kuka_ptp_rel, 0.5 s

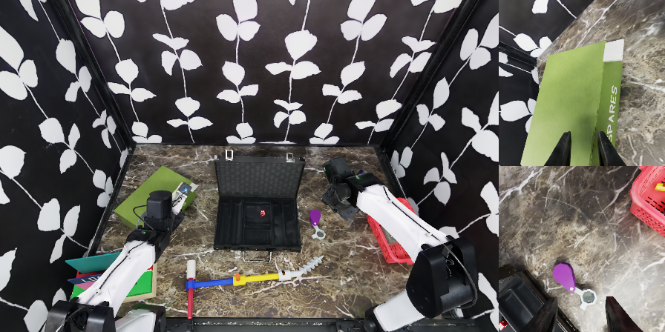R joints 19 90 72 -54 17 60, 341 -244 146, 37 -19 -91, -68 -72 -13, 44. L joints -7 66 34 -5 -15 35, 342 309 141, 79 17 -59, -26 -77 -58, 26. Camera -114 51 893, 64 -1 -77, 0 -100 1

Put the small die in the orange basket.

R: PTP_REL {A1 9.96, A2 4.03, A3 0.85, A4 7.51, A5 3.67, A6 -4.96}
R: GRIP(36.1)
L: PTP_REL {A1 -1.74, A2 3.84, A3 -5.00, A4 14.23, A5 0.44, A6 13.25}
L: GRIP(27.5)
